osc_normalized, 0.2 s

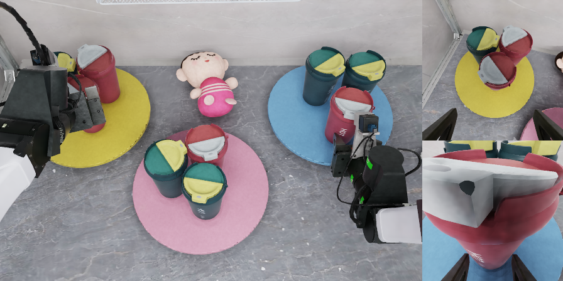R 462 -279 91, 94 6 -33, 7 -100 0, 48. L 445 289 236, 72 19 -67, 27 -96 1, 93. Camera -4 -6 866, 51 3 -86, 1 -100 -2

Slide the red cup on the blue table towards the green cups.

[0.098, 0.002, 0.002, 0.000, 0.000, 0.000, -0.03, 0.000, 0.000, 0.000, 0.000, 0.000, 0.000, -1.00]
